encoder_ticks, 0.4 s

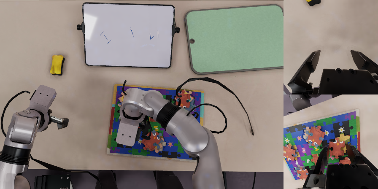R joints -94 -13 86 44 12 -29 81, 255 31 33, -30 6 -95, 24 97 -1, 44. L joints -52 75 -33 8 -51 76 -31, 291 275 47, 26 -10 -96, -35 -94 0, 86. Camera 151 -1 859, 24 0 -97, -2 -100 -1
973,1900,3031,2552,2182,1716,2967,44,1461,2907,1674,2136,1465,2912,1696,86

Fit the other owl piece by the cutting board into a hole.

956,2015,3039,2743,2192,1568,2993,38,1461,2907,1674,2136,1465,2912,1696,86
